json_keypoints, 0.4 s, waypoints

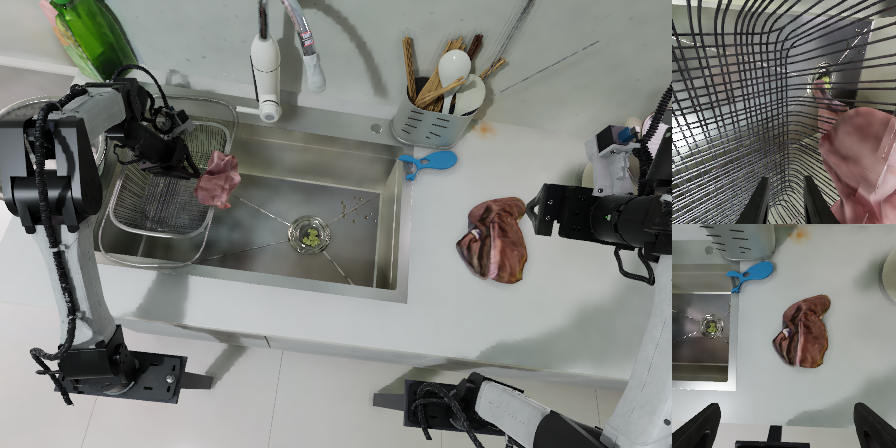R 275 -355 304, 46 2 -89, 1 -100 -2, 94. L 421 288 -16, -4 -55 -83, -3 -83 56, 24. Camera -1 5 819, 38 -5 -92, 9 -99 10
{"right": {"points": [219.6, -357.2, 409.9, 274.8, -297.8, 304.7, 275.5, -411.7, 302.5]}, "left": {"points": [425.2, 354.5, 84.2, 420.0, 269.7, -3.4, 421.5, 306.2, -27.8]}}

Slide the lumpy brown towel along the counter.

{"right": {"points": [219.5, -357.2, 410.0, 274.7, -297.8, 304.8, 275.4, -411.7, 302.6]}, "left": {"points": [411.5, 347.3, 152.2, 406.6, 287.8, 45.8, 407.9, 329.6, 31.6]}}
